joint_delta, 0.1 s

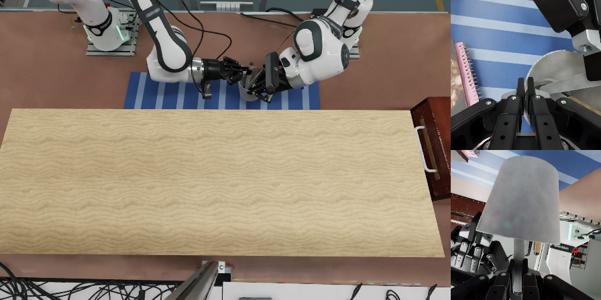R joints 66 23 -14 -127 125 119 14, 281 99 190, -15 96 -24, -95 -21 -23, 12. L joints -20 7 -19 -142 -83 145 120, 342 113 147, -10 -71 -69, -99 0 14, 7. Camera 880 27 1034, -32 -1 -95, -1 100 -1

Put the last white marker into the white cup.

R497511505508499508501488 L500500500500500500500494
